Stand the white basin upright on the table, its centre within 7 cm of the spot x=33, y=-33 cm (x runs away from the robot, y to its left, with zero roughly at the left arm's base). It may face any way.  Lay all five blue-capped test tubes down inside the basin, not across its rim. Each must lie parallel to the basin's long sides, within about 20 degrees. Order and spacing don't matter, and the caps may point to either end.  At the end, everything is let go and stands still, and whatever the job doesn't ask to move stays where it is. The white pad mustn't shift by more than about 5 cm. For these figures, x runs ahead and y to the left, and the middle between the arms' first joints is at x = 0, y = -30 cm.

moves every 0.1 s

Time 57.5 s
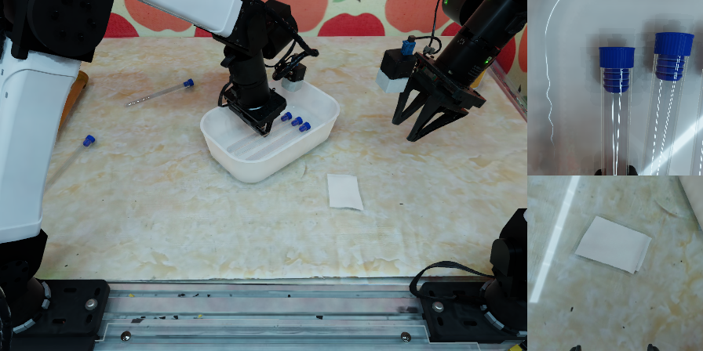C547 R551597360455588486470501596038 L498623391516597518565503424013

L503503499500501499512
L503503499500501499509
L502503497
L502503497
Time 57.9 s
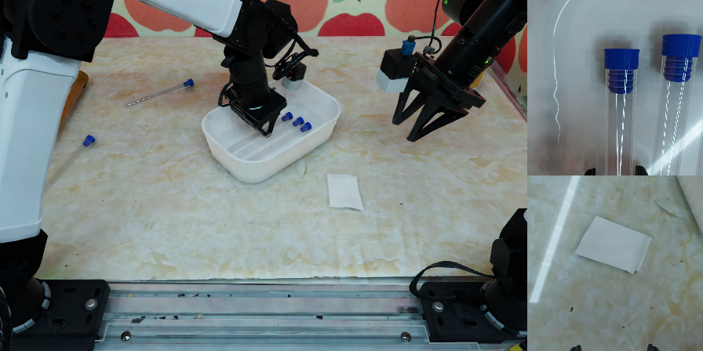C547 R551597360455588486470501596038 L498623391516597519565504425023

L501503498
L501493498
L501484498
L502461497499502499500
L502439498
L498421505500503497527
L492411511502503496527
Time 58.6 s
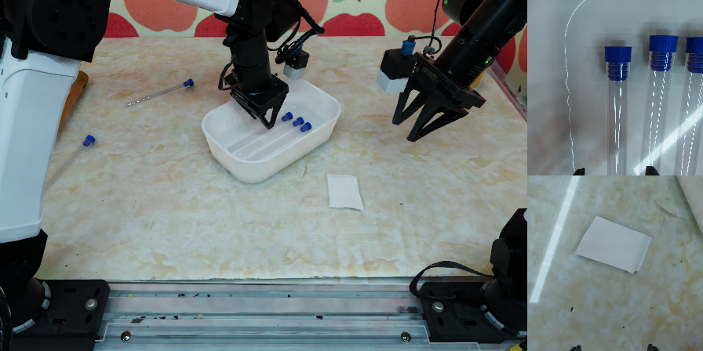C547 R551597360455588486470501596038 L498617391513598515565503424035

L489427507502503496515
L475447510502502497500
L467465512501503497500
L462472517501504497500
